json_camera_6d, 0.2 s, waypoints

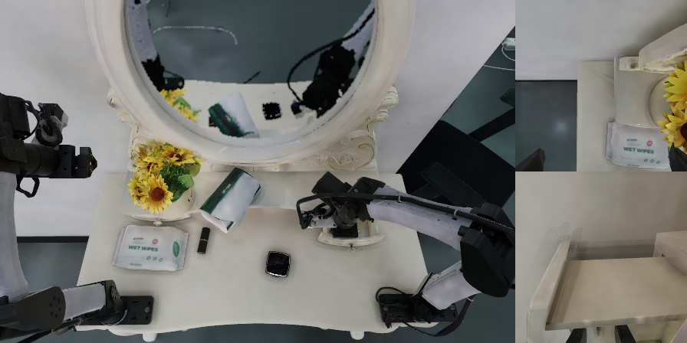R 228 158 906, 3 40 92, 0 -92 40, 20. L -412 -17 702, -1 3 100, 100 0 1, 92. Camera 928, 1 -49 -87
{"right": {"position": [0.228, 0.158, 0.906], "rotation": [-0.999, 0.011, 0.033, 0.003, -0.917, 0.399], "gripper": 0.020}, "left": {"position": [-0.412, -0.017, 0.702], "rotation": [-0.002, -0.999, 0.032, 1.000, -0.002, 0.012], "gripper": 0.092}}

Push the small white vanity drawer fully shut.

{"right": {"position": [0.236, 0.170, 0.914], "rotation": [-0.998, 0.037, 0.055, -0.010, -0.902, 0.431], "gripper": 0.025}, "left": {"position": [-0.412, -0.017, 0.702], "rotation": [-0.002, -1.000, 0.031, 1.000, -0.002, 0.012], "gripper": 0.092}}
